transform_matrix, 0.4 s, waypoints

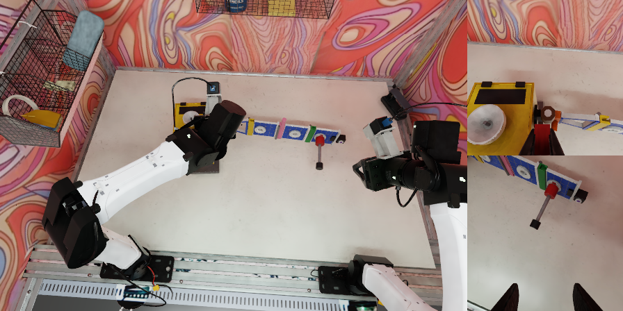R 232 -269 251, 52 23 -82, 36 -93 -3, 46. L 378 104 233, 87 8 -49, 10 -100 1, 12. Camera -87 24 853, 48 3 -88, 6 -100 0
right matrix: 0.775 0.359 0.521 0.232 0.280 -0.933 0.226 -0.269 0.567 -0.029 -0.823 0.251; gripper: 0.046
left matrix: 0.488 0.099 0.867 0.378 0.056 -0.995 0.082 0.104 0.871 0.008 -0.491 0.233; gripper: 0.012

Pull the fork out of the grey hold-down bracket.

right matrix: 0.772 0.339 0.538 0.234 0.279 -0.941 0.193 -0.276 0.571 0.001 -0.821 0.251
left matrix: 0.481 0.092 0.872 0.376 0.045 -0.996 0.080 0.100 0.875 0.001 -0.483 0.238; gripper: 0.007
